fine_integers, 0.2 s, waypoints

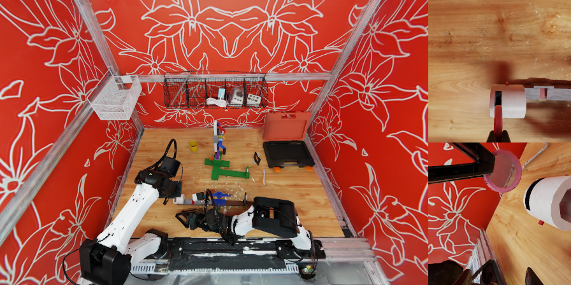R 121 216 85, 30 94 -16, 44 -29 -85, 46. L 204 254 135, 26 1 -97, -1 -100 -1, 6. Camera -138 59 881, 65 1 -76, 0 -100 -1
12086,21557,8528,-17635,-1915,-6117,4619,20351,25389,13520,-31054,183,-4138,618

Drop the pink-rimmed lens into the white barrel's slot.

12182,21417,7892,-17584,-2019,-6013,4565,20230,25392,13487,-31012,64,-3981,0
